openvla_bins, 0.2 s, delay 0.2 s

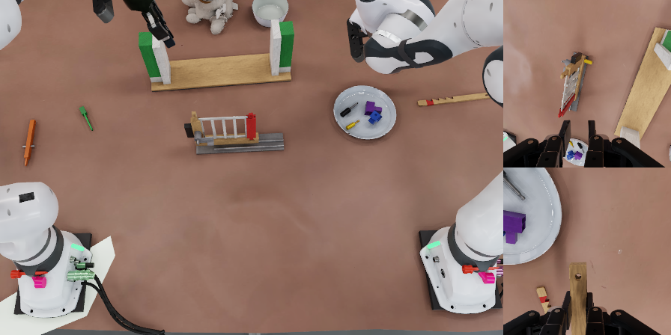R 410 -316 1340, 39 23 89, -7 -96 28, 18. L -198 -306 1106, 34 53 77, -27 -73 62, 24. Camera 1232, -1 -41 -91

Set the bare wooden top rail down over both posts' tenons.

110 130 122 126 126 100 0 127 127 127 129 128 129 68
